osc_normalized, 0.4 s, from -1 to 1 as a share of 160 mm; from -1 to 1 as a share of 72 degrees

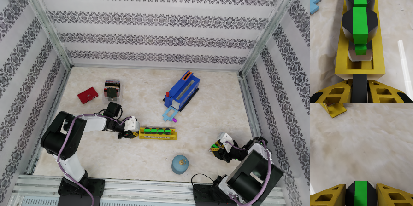R 204 -315 63, 46 61 -64, 80 -60 1, 30. L 272 80 29, 1 -76 -65, -100 -1 0, 12. Camera -121 -27 954, 53 2 -85, 5 -100 1

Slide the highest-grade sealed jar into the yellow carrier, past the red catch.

[0.020, 0.060, 0.135, 0.002, 0.009, 0.028, 1.00, 0.000, 0.000, 0.000, 0.000, 0.000, 0.000, 1.00]
